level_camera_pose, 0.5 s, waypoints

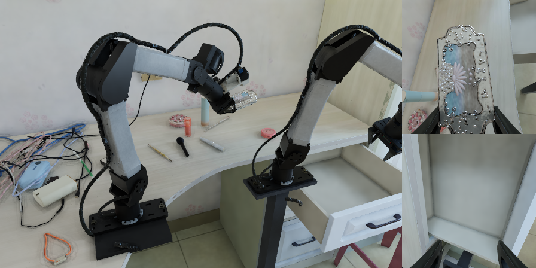R 549 514 786, -5 93 36, 40 35 -85, 64. L 89 411 902, 53 65 55, 39 38 -84, 57. Camera 605, 0 50 86, 100 0 0
R637629446495593536540535415064 L522603475553565555539538416057

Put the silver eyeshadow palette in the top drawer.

R599610470478587545529550418073 L522603475553565555539538416045
